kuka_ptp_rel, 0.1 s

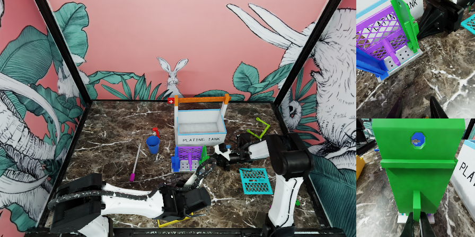R joints 6 118 50 -1 -74 -69, 314 -106 51, 0 97 -26, 100 0 0, 7. L joints -77 89 46 -12 -39 -29, 175 -19 107, 69 -30 -65, -52 -84 -16, 34. Camera -136 48 887, 64 -1 -76, 0 -100 1

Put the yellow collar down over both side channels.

R: GRIP(0.0)
L: PTP_REL {A1 -0.08, A2 -3.08, A3 -1.99, A4 -1.42, A5 3.33, A6 2.34}
L: GRIP(35.2)
